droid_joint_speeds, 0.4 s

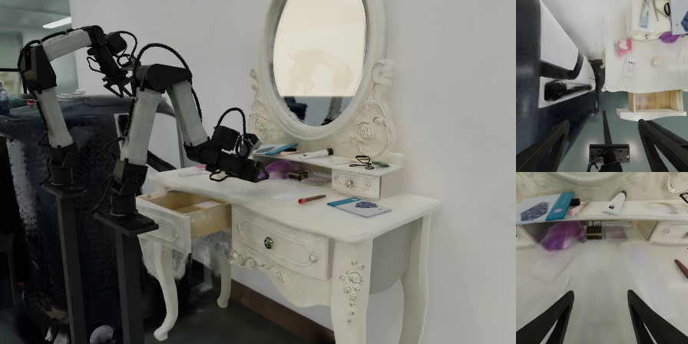R joints -7 107 35 49 -6 -2, 450 -271 59, 92 -1 -39, -1 -100 0, 71. L joints 13 76 99 -83 7 10, 275 271 310, 50 -1 -87, 1 -100 2, 91. Camera -459 -1221 346, 68 71 -21, 72 -69 0

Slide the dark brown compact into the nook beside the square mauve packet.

[0.00, 0.00, 0.00, 0.01, 0.00, 0.00, 0.23, 0.00, 0.00, 0.00, 0.00, 0.00, 0.00, 0.02]
